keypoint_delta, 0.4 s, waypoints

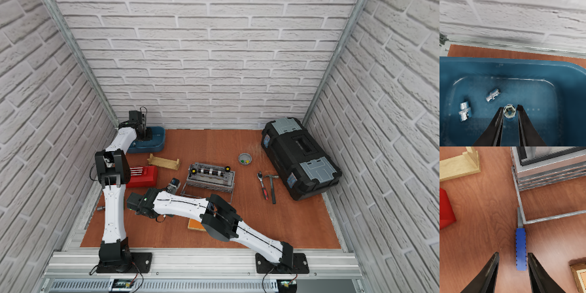R -211 829 357, 12 84 53, 92 11 -37, 41. L -424 832 756, -8 83 56, 99 3 10, 16. Camera 886, 0 77 64, 100 -1 0

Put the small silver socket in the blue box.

R500518497510499506519492503 L497516501501505492511507493
